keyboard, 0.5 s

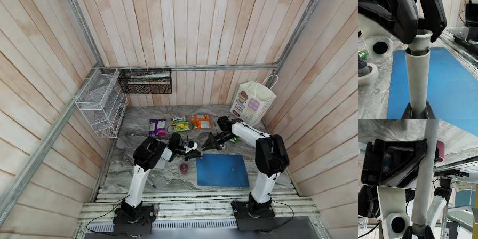R 125 751 414, -83 49 -27, 37 11 -92, 14. L 114 836 415, 97 11 -23, -23 -1 -97, 13. Camera 905, -1 76 64, 100 2 0

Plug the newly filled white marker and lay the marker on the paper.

R> a1 r6 z16 L> x13
